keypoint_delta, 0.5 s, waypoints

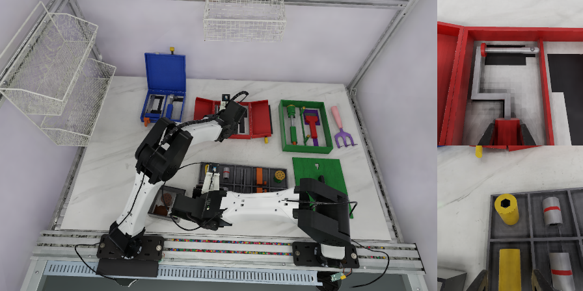R -16 781 295, -3 72 70, 99 12 -8, 40. L 44 827 601, 3 73 69, 100 -1 -3, 21. Camera 853, 2 86 51, 100 -2 0

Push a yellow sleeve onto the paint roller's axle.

R491509495499495506508493505 L500501500478502498520502497
